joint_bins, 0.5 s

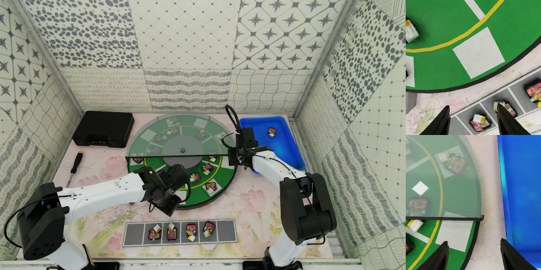R joints 13 95 61 -21 5 7, 410 -226 95, 56 4 -83, 8 -100 1, 61. L joints -55 95 67 -54 -9 -21, 210 58 86, 19 -3 -98, -54 -84 -8, 55. Camera -110 -61 874, 63 -1 -77, -1 -100 1

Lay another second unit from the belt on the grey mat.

105 159 159 132 133 135 171 142 155 163 116 142 213 153
